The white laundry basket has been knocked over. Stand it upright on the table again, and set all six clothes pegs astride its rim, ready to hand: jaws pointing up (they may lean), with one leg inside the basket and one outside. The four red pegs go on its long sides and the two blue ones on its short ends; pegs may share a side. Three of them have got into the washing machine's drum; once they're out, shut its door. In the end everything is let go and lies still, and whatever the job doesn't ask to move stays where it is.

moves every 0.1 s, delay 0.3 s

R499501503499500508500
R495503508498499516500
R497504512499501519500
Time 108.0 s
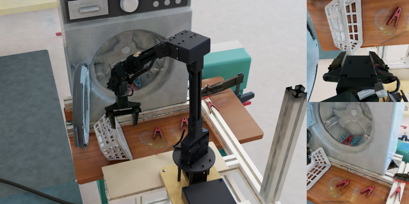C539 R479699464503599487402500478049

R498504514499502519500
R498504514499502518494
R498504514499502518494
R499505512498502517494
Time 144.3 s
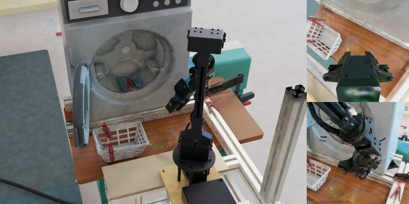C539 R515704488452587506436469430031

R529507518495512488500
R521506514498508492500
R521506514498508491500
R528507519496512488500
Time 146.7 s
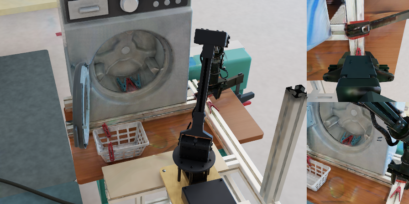C539 R545712511499600500403499474031

hold
hold
hold
R499508501
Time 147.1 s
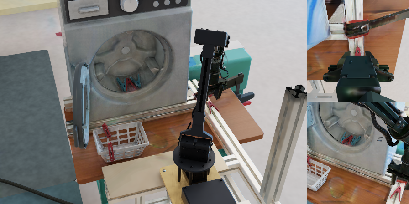C539 R546712511500600500403500474031

R498516503500499500500
R499518502
R499516501
R498511501
R498508500
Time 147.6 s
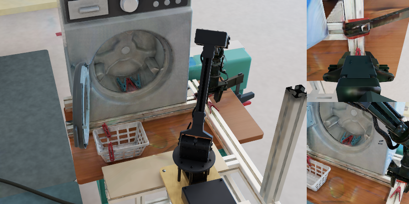C539 R546716510499600497403499475031

R499504501501499500494
R499502501501499500494
R498501501501499500488
R498501502502499500488
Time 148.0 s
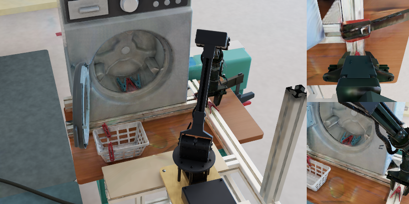C539 R546719511500600498403499475030

R499501501502499500488
R499501502501499500490
R498501501501500500494
R499500501501500500494
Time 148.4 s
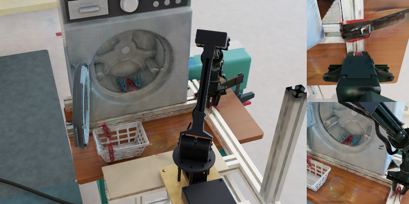C539 R546719511500600498403499475017

R493484496503494505494
R486467491505489511504
R478465485506488513500
R476468482507488513500
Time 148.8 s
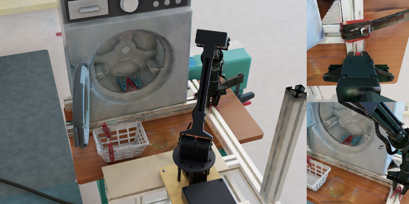C539 R545719510498600499404498473017

R473481477504489512500
R472487477503490511500
R477490482503492509500
R476491483503492509500
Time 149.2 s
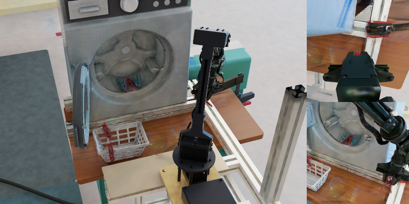C539 R537709505481598507412486455017

R472491480504490510500
R475492483504491508500
R474491483504491509500
R470490480504489511500
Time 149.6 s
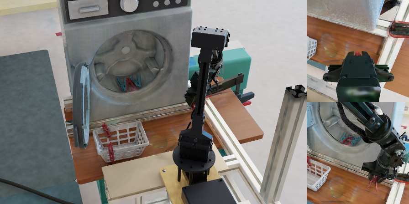C539 R528707497467594508420477445017

R474492482503490509500
R474492482504490509500
R470491479505488511500
R475492483503491509500
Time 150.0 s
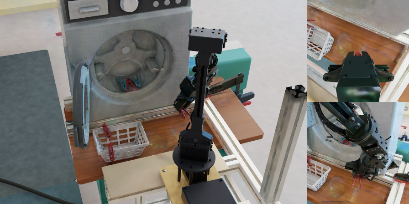C539 R518705490456589509431472434017

R475493483503490510500
R471493480505487514500
R470494478504485515500
R472495480504485514500
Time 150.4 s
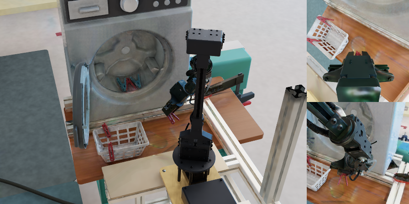C539 R509703483445583508443469424017

R474495481505486514500
R474496480504486515500
R475498480504485515500
R475497481504485515500
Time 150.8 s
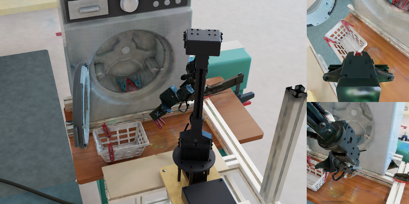C539 R498702476430571503465469412017

R475497481503486514500
R475497481504486514500
R476498482504486514500
R480498485502489512500
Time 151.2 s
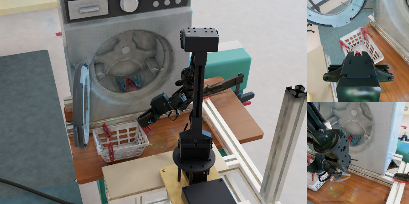C539 R489701469419558493489473404017

R484497487501491510500
R490497493501495507500
R491497494501496506500
R491496494502495507500
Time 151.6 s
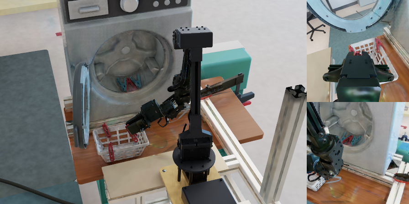C539 R481701463413546481509478403017

R491497494501495506500
R491497495501496506500
R491496495501496506500
R492496495501496506500
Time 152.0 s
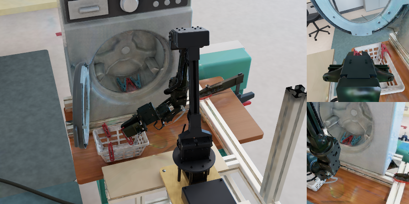C539 R478702460412541477517481403017

R492496496502496506500
R494497498501498505500
R496497500500499503500
R498496501
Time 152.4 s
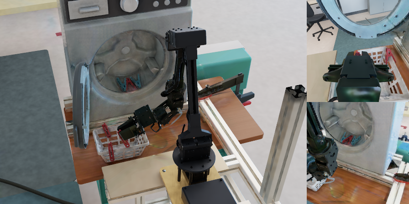C539 R476702458411538473523484404017

R498496501
R497496502
R498496501
R498497501
R499498501
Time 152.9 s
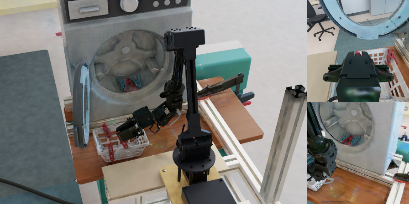C539 R475702457411536472524484404017

hold
hold
hold
R500511500
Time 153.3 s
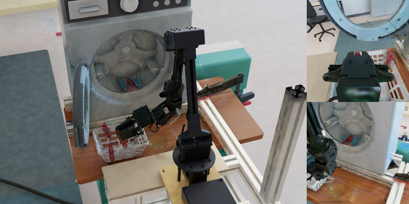C539 R475701458411535471525485404017

R500521500
R501524500
R501522500
R501517501
R501513501
R501507501500501499515
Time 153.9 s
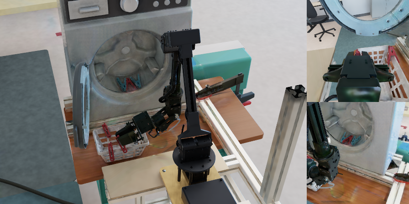C539 R475707458411534471526485405017

R501504501500501499515
R501502501500501499509
R501502501
R501502501
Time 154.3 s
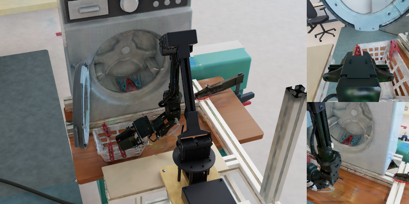C539 R475710457410533470526484405026

R502502501
R511489506498508496500
R520475511496514492500
R516476519496517491494
R508484524497517491494
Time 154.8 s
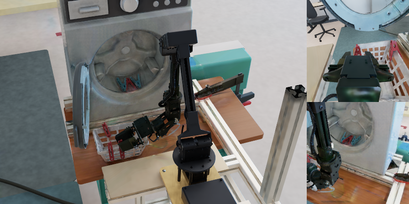C539 R475710458410534471525484404031

R503491525496516491491
R502491527497517491493
R501491528497516491492
R500490529497516492495
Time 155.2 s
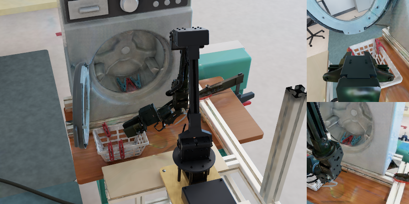C539 R479703465411543488501475403024

R500490530497516492495
R500490530497516491500
R500489532497516491500
R499489531497514492500
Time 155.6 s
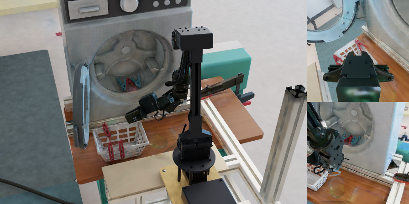C539 R481701476416555506473468409015

R499490531497513491500
R499490531497514491500
R498489532498515491500
R498489533497515491500
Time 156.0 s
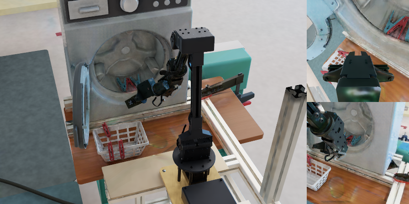C539 R481699489427566520448466422013

R492492533498512492500
R487495534499510493500
R486499528498508494500
R486501522499505496500
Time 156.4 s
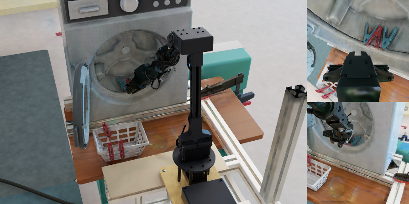C539 R481695502442576530427469439013

R487501518499503498500
R488501514500502498500
R491501511500502498500
R492502508
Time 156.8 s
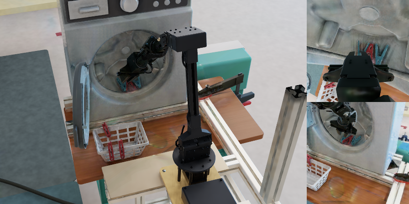C539 R477694513451581533419472449013

R494501507500501498500
R495501506
R494501505499500499500
R495501505
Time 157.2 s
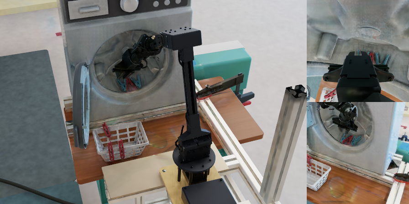C539 R474694518454582534417473452013

R495501505499501499500
R496501502
R498502499
R499502497
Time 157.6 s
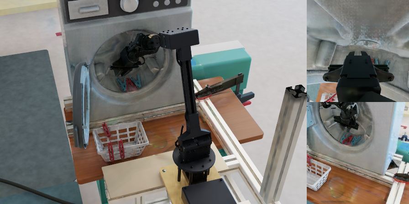C539 R472694521456582536415474453013

R500501498
R500502498
R499502498
R500501498
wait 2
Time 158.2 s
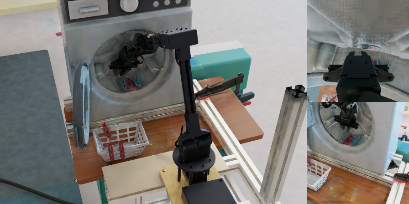C539 R471695522456582536415475454013

hold
R497504501
R495510501
R495511502
R495509502
R497505503
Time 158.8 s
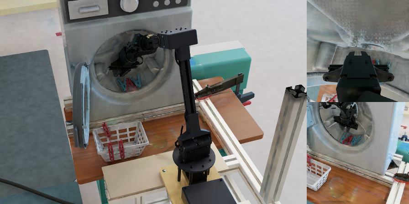C539 R471696521456583534415475453013

R498503503
R498502503501501501495
R499501502501501500495
R499501501501501500494
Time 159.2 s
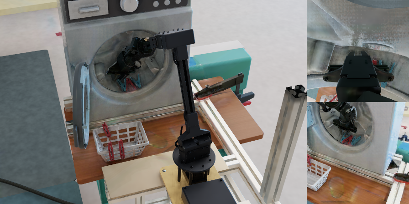C539 R470699521457584533415474454013

R499501502501501501495
R500501502
R500501502
hold
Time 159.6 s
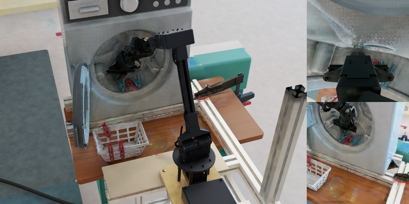C539 R469699521456584533415474454002

R500500501501500500504
R504492500
R507483500
R515484489499501498500
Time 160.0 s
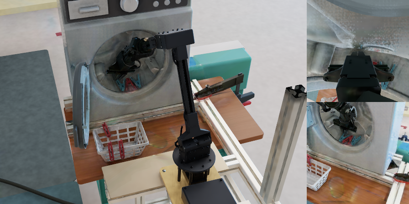C539 R469699522456583534415474454002

R522487476498502496500
R524491470497502495500
R516493483499501497500
R520496486498503495500
